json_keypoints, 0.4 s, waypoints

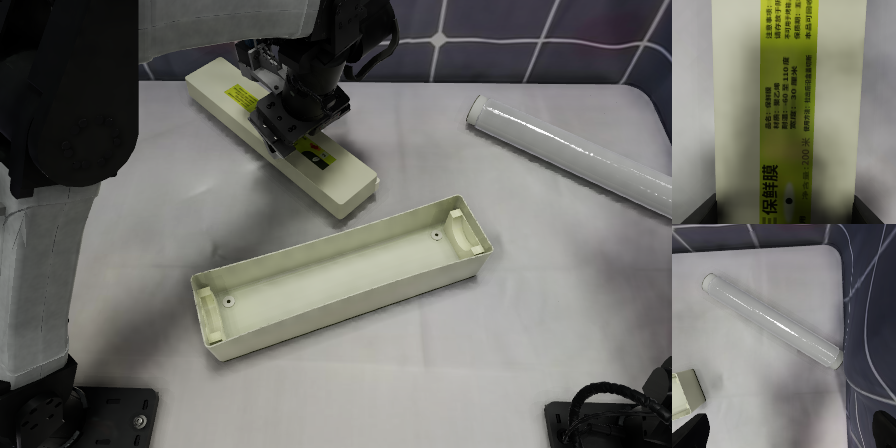R 278 -356 298, 45 2 -89, -1 -100 -3, 94. L 366 85 53, 19 25 -95, 73 -68 -3, 70. Camera -72 10 549, 52 2 -86, 3 -100 -1
{"right": {"points": [223.8, -357.9, 405.1, 279.2, -298.8, 299.8, 277.6, -412.8, 296.8]}, "left": {"points": [343.2, 54.8, 166.5, 399.1, 53.9, 51.2, 333.6, 115.2, 53.9]}}

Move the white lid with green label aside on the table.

{"right": {"points": [223.8, -357.9, 405.2, 279.2, -298.8, 299.9, 277.6, -412.8, 296.8]}, "left": {"points": [314.0, 65.2, 163.7, 349.6, 95.0, 50.4, 304.1, 113.5, 51.6]}}
